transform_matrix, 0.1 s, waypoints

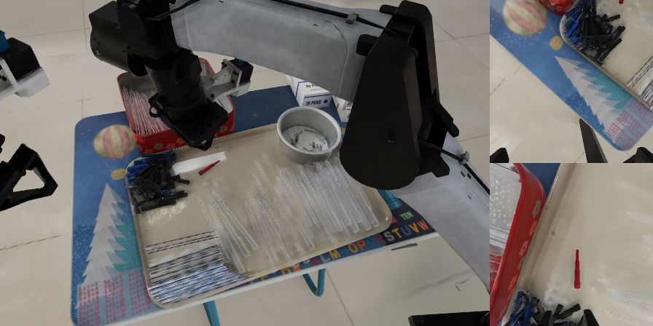R 308 74 83, 20 -13 -97, -76 -65 -7, 24. L 184 272 176, 34 -23 -91, -58 -82 -1, 94. Camera -72 42 491, 63 -7 -78, -7 -100 4
right matrix: 0.620 -0.759 0.198 0.308 -0.752 -0.647 -0.126 0.074 0.224 -0.071 -0.972 0.083; gripper: 0.024
left matrix: 0.742 -0.578 0.339 0.184 -0.528 -0.816 -0.234 0.272 0.412 -0.005 -0.911 0.176; gripper: 0.094

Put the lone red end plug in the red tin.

right matrix: 0.622 -0.755 0.208 0.308 -0.749 -0.651 -0.125 0.072 0.230 -0.078 -0.970 0.065; gripper: 0.025
left matrix: 0.745 -0.578 0.333 0.184 -0.530 -0.816 -0.229 0.271 0.405 -0.006 -0.914 0.176
